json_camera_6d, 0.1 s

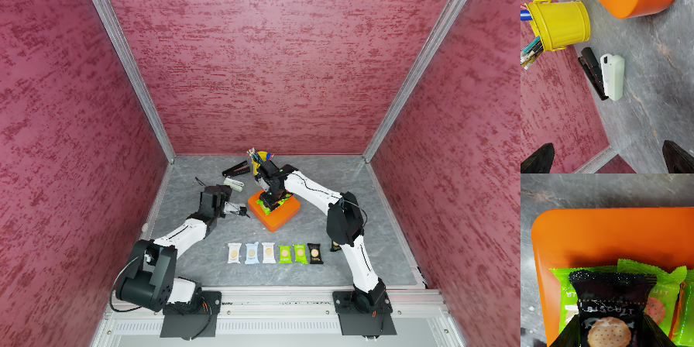R 43 127 944, -15 49 86, 77 -48 42, 48. L -153 99 916, 14 -28 95, -27 91 30, 91. Camera 893, 1 -64 -77
{"right": {"position": [0.043, 0.127, 0.944], "rotation": [-0.620, -0.723, 0.305, 0.769, -0.484, 0.418], "gripper": 0.048}, "left": {"position": [-0.153, 0.099, 0.916], "rotation": [0.952, 0.301, -0.053, -0.271, 0.913, 0.304], "gripper": 0.091}}

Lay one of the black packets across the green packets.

{"right": {"position": [0.044, 0.123, 0.938], "rotation": [-0.618, -0.726, 0.302, 0.770, -0.482, 0.418], "gripper": 0.048}, "left": {"position": [-0.153, 0.099, 0.916], "rotation": [0.952, 0.302, -0.054, -0.273, 0.913, 0.304], "gripper": 0.092}}
